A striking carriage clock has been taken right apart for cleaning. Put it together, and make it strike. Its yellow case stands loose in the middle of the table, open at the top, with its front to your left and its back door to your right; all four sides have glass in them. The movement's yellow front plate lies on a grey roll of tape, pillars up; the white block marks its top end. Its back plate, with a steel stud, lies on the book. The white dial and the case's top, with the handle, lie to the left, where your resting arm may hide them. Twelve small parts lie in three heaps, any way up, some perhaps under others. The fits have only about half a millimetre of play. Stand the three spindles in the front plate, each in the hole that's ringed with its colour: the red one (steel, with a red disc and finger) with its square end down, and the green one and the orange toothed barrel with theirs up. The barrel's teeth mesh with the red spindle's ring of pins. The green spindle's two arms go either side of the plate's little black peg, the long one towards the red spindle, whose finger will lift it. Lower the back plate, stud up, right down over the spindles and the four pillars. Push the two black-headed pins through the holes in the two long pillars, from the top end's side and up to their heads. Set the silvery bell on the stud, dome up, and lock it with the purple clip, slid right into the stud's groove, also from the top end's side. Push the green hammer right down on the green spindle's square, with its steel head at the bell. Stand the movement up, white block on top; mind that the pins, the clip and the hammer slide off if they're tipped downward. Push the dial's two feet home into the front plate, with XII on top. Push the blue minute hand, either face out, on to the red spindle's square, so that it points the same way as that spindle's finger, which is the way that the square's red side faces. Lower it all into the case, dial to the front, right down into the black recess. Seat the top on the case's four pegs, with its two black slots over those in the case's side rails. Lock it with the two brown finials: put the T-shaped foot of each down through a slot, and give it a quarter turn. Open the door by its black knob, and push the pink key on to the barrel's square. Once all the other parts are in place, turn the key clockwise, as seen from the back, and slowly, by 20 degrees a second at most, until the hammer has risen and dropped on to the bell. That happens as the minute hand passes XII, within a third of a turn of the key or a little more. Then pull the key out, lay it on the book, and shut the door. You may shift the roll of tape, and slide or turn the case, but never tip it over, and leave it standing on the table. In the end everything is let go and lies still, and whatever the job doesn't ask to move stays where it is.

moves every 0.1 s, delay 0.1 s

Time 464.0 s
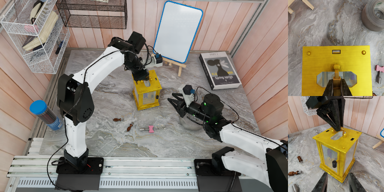C557 R535665356424520562564500577029 L510663380548587512525500403011

L499497485499521501490
L499496486499517501490
L499496485499513501490
L499497485498511501490
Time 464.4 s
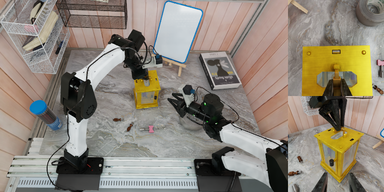C557 R535665356424520562564500577029 L510663380549587508514501401011

L499496485498510501490
L499496485498510501490
L499496485498509501490
L499496486498508501490
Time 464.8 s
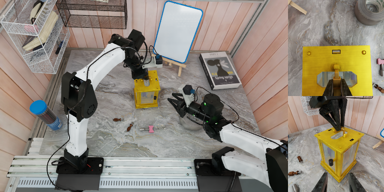C557 R535665356424520562564500577029 L510663380549587506510502401011

L499496487498506501490
L499497487497504501490
L499497488497502500490
L499497489496501500490
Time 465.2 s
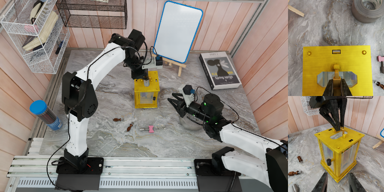C557 R535665356424520562564500577029 L510663380549587505505503400011

L499497490496500500490
L499497490496499500490
L499497491496498500490
L499497492496498500490
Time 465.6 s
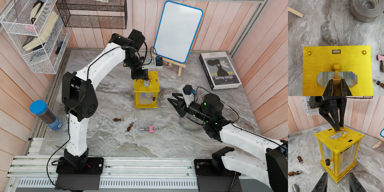C557 R535665356424520562564500577029 L510663379549587504503503400011

L499497492496498500490
L499497492496498500490
L499497492496498500490
L499498493497498500490
L499498493497499500490
L499498493497499500490
L499498493497499500490
L499498493497499500490
L499498493497499500490
L499498493497499500490
L499498493497499500490
L499499496497499500490
L500500498497499500490
L500500498497499500514
L500500499497499500500
hold
L502502506501498499489
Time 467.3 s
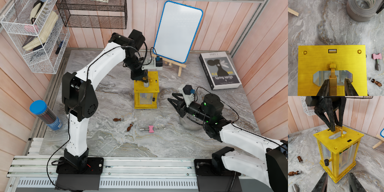C557 R535665356424520562564500577029 L509662377548588501503500400023

L502505507501498499489
L502505506500498499492
L502506504
L502506504
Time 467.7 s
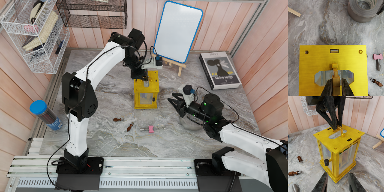C557 R535665356424520562564500577029 L509661377549587502503501400015

L502506503
L502505503500499500512
L502505503500499500512
L502504504501500500507
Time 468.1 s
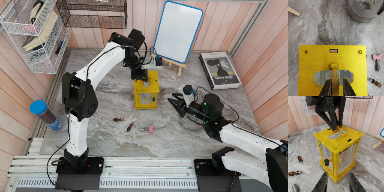C557 R535665356424520562564500577029 L509662377549587501504499400022

L502502507
L502501507
L501501507
L501500506
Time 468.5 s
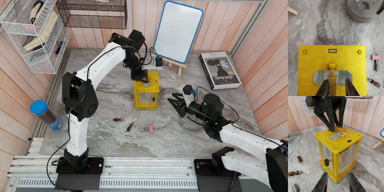C557 R535665356424520562564500577029 L509663377549587500504498400025

L501500506
L501499506
L501499506
L501499506
L500497506503500500500
L500497505503500500500
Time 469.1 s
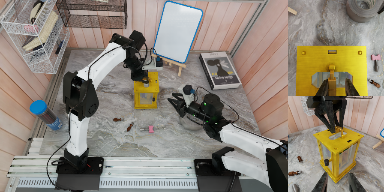C557 R535665356424520562564500577029 L510663377549587499504497400025

L499497505
L499497504
L499497504
L499497504
L499497504
L499499503
L498500503
L498501502
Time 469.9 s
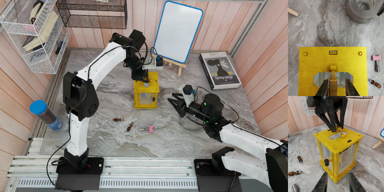C557 R535665356424520562564500577029 L510662377549587500504498400025

L499501502
hold
hold
R497500498499499497510 L498497501
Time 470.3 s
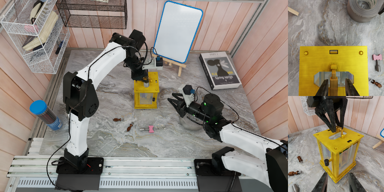C557 R535665356424520562564500577029 L510663377548588501504499400025

R493500496498498494510 L497495501
R483502491497496484505 L493487500
R473503486497493476500 L489480499
R469509483496490469500 L480477499499494501500
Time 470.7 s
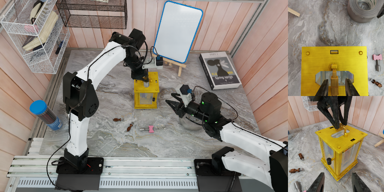C557 R532664354424526560561497579038 L510660378549587502503500400025

R473520482495490463500 L471478500498488502500
R476532482495488458500 L452486502496469504500
R477538479496485455500 L438486504497452505500
R479538478498482453500 L427487502500437502500
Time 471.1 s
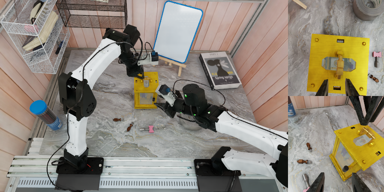C557 R518664349428550548546482587038 L501658379545589506518498402025

R479535477500479452500 L424486506505429500500
R479535476503474450500 L429491507508430496500
R479536474504470449500 L435494510510432494500
R479539471505463445500 L451495510510446493500
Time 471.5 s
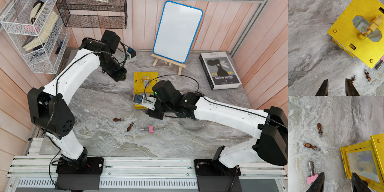C557 R505672344447578534514468594038 L479657376529591530572500431025

R479541470506458441500 L464494510509459494500
R482540471507455441500 L479491511508474495500
R489540471507454442500 L488492509507484496500
R498537474506456444500 L492492506505490497500
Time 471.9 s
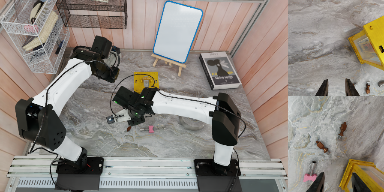C557 R486684335483595525452470583038 L469658378518588544592500462025

R502532477506457447500 L493493503504493498500
R512529486504465455500 L493492502504494499500
R521528493502473461500 L493492502504495499500
R528521500501484471500 L495493501504496499500
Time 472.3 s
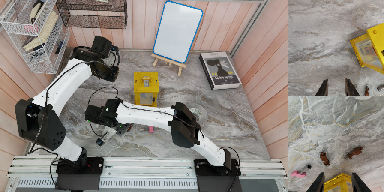C557 R478693330506595529421487560038 L469658379518587545594499465025

R526515502500490480500 L496496501502498499500
R523509501499495486500
R520507499499496488500
R518505498499497490500
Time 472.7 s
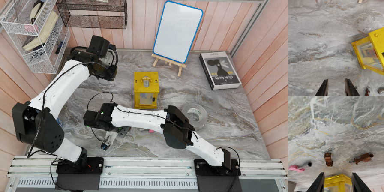C557 R481696331515594532415496552038 L467656379517586549595499468025

R518505498498498490500 L501502500
R518505498498499490500 L501502500
R516504498498499491500 L501502500
R515504498499499492500 L501502500
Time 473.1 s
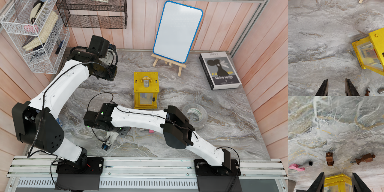C557 R482696331517593532414498551038 L467656379517586549595499468025

R511504499499499493500 L501502500
R508505499499499495500 L501502500
R505505499499500497500
R502504500
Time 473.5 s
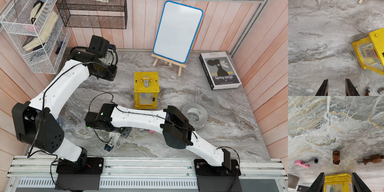C557 R485696330522593531413504550038 L467656379517586549595499468025

R500502500
R500502500
hold
hold
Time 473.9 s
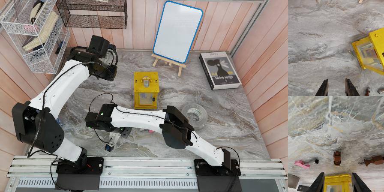C557 R485697330523592531413505550038 L467656379517586549595499468025

hold
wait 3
R500503500
R500505501
R502512503502501502500
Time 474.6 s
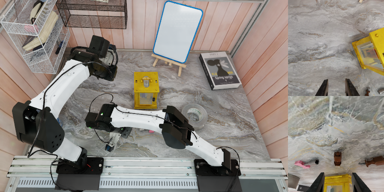C557 R486698330524592530414506550038 L467656379517586548595499468025

R501517505503501504500
R500518506503501505500
R493509509504501508500
R489501509504501510500
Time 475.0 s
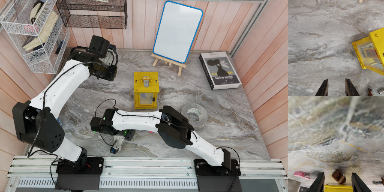C557 R490707330528591531414509550038 L467656379517586548595499468025

R489499509503501509500
R490500508502501508500
R491501507501501507500
R492500505501501506500
